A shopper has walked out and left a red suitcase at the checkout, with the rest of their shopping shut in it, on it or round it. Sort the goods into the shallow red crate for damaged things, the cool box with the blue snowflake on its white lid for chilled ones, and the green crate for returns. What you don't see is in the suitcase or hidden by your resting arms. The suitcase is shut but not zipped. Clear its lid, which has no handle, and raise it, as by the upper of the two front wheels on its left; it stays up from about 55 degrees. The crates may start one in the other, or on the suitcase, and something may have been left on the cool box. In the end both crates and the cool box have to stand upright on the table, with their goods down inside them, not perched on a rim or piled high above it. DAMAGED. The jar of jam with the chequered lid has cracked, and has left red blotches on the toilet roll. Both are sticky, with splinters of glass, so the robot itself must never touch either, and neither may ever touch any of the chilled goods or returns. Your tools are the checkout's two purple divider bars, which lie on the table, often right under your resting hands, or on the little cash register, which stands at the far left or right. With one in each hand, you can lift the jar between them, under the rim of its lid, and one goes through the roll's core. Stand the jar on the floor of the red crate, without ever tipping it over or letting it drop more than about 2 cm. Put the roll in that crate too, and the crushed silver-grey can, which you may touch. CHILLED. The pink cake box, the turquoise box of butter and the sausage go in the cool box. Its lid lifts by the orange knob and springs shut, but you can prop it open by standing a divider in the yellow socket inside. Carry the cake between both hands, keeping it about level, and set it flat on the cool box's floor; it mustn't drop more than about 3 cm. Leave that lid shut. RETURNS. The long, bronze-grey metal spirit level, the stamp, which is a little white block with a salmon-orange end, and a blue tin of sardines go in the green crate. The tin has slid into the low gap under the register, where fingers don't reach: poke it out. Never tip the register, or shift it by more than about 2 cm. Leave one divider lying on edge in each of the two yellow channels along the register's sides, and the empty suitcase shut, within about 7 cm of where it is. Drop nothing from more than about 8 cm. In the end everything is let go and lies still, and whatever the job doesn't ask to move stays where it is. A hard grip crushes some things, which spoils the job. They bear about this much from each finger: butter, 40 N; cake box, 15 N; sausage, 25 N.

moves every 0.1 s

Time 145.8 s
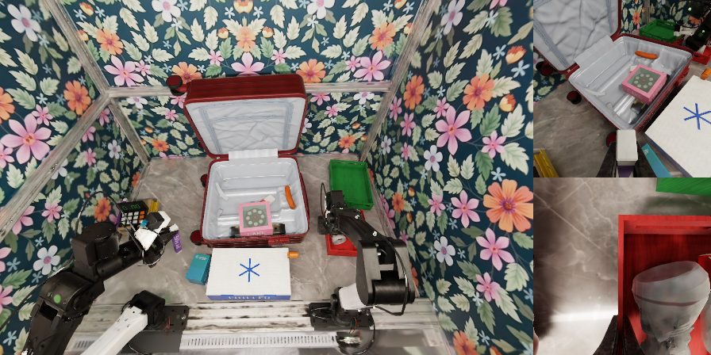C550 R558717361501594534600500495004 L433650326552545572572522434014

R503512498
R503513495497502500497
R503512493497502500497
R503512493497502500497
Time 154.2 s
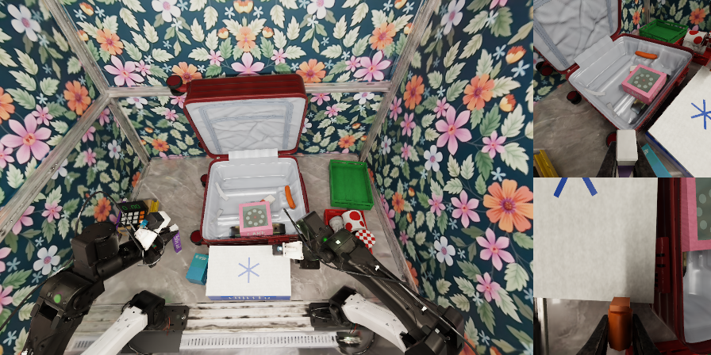C550 R520691323463590521498477597022 L433650326552545572572522434014

R504461447479500500490
R504469440478500500490
R504475435477500501490
R505484430475500501490
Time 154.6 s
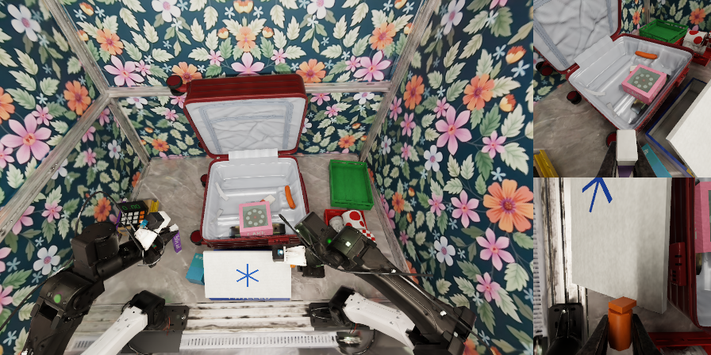C550 R520681311463592510499488599022 L433650326552545572572522434014

R505491426473500501490
R505500425471500500490
R506507426469500499490
R506516432469500497490 L506500495500505500490
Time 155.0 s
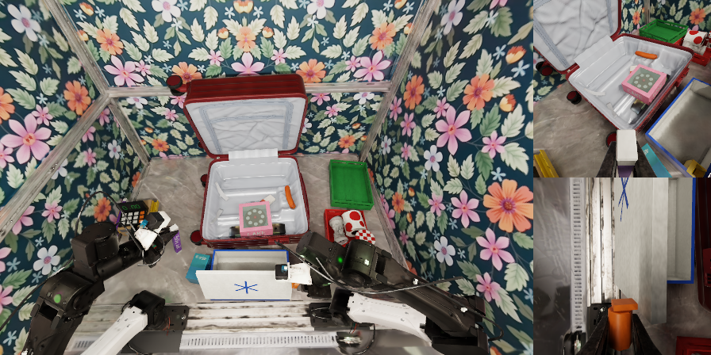C550 R520677294457590498499502600022 L434650326552545572572522434014

R506522437470499496490 L513500491500509500490
R506523452476499494490 L529499476500521499490
R507521468484499493490 L541498465500530499490
R507515484492498494490 L545497452500536499490
